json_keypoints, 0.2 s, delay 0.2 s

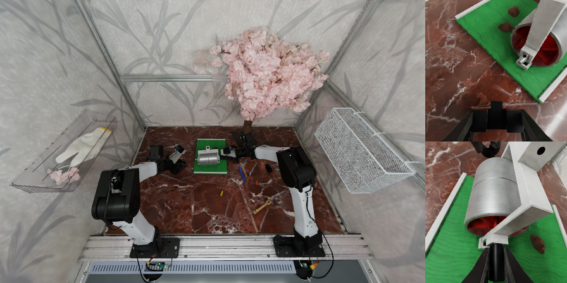R 440 -1 56, 10 86 -49, 94 8 32, 15. L 397 238 61, 51 -49 -70, -69 -72 0, 54. Camera -54 58 797, 64 0 -77, -1 -100 0
{"right": {"points": [428.2, -104.7, 114.9, 423.4, -2.4, 49.8, 456.8, 0.3, 61.3]}, "left": {"points": [335.2, 297.2, 145.4, 371.2, 211.8, 60.6, 422.4, 265.0, 60.9]}}

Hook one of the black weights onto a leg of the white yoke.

{"right": {"points": [428.3, -104.6, 114.9, 430.9, -1.8, 52.2, 449.7, -0.3, 58.7]}, "left": {"points": [384.8, 312.7, 161.4, 400.4, 215.0, 91.5, 431.3, 226.8, 89.9]}}
